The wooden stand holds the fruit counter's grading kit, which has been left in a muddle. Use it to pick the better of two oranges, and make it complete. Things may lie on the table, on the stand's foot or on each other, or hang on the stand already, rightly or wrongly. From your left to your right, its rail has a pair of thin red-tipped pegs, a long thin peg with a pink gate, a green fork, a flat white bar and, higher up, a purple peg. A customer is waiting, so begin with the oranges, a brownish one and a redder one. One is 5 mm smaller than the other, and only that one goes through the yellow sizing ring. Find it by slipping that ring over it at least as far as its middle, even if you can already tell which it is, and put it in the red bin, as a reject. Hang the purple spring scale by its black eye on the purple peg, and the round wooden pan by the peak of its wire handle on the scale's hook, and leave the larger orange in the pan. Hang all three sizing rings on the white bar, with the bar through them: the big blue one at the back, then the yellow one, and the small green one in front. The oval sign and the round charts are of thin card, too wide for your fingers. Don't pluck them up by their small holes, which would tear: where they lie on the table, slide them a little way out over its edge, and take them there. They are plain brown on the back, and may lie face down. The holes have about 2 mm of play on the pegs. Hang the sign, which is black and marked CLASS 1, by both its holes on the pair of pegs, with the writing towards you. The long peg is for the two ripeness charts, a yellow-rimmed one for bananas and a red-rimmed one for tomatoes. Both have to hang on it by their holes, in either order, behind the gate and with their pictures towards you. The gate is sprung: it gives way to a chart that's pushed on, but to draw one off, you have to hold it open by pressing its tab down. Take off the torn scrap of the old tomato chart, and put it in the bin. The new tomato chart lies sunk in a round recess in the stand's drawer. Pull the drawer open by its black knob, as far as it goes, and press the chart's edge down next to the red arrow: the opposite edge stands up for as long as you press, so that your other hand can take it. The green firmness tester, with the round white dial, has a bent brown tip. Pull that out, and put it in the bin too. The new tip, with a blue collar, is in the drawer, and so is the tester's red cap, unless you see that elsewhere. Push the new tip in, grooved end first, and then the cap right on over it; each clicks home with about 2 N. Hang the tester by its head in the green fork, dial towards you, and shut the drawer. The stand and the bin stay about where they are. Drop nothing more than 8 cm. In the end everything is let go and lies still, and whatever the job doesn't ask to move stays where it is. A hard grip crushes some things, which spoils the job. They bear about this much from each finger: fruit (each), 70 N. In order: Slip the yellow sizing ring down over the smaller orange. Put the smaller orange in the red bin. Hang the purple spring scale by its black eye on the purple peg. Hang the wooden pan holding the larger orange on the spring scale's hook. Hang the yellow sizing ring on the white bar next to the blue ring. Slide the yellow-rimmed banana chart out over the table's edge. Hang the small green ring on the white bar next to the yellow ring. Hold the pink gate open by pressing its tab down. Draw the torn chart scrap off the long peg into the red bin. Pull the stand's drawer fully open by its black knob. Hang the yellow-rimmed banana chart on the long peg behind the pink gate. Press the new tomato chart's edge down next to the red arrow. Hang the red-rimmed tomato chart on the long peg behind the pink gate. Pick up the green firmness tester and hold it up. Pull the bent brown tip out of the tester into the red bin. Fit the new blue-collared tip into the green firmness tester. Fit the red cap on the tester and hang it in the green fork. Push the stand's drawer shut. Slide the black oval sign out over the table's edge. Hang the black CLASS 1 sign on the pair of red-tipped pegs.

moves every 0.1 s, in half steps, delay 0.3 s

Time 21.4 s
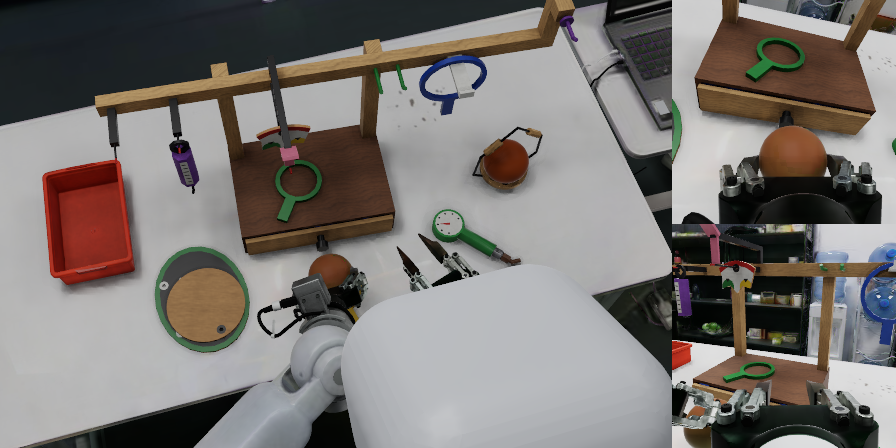C564 R527788385448520583585500553039e640740282 L498813382501571570595476522071e434773265

L436480514505494505490
L439484512505494504490
L438482514507494504490
L436484514505494505490
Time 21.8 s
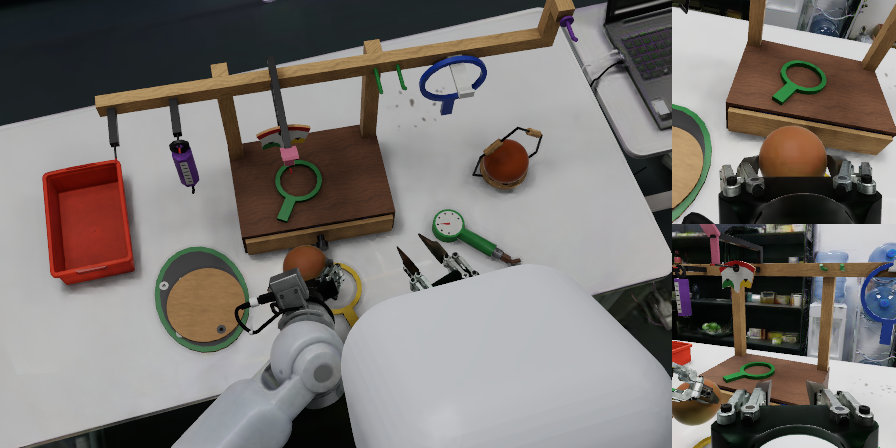C564 R527788385448520583585500553039e640740282 L487809384496570572594479525071e429771265

L437484512505494505490
L437482512505494505490
L435482511505492504490
L436482514507492504490
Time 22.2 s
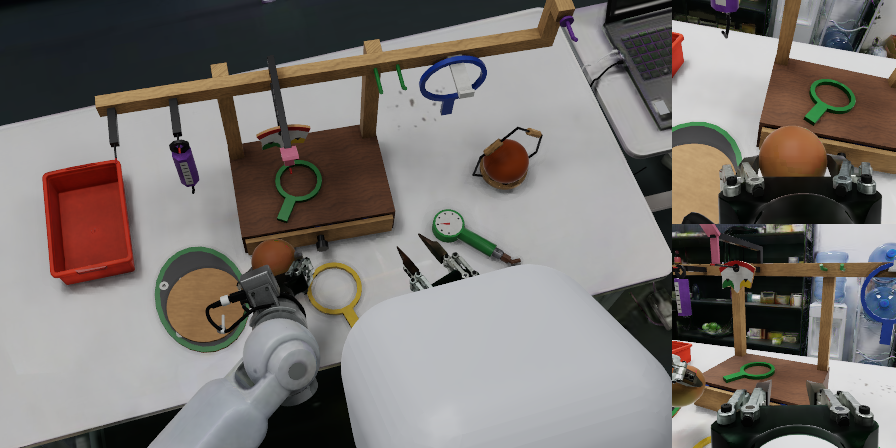C564 R527788385448520583585500553039e640740282 L475806386491567573594481529071e423768263

L436484514507494506490
R494498500 L437486510505494505490
R485496502 L435486511505492505490
R465488505 L435486511505492504490
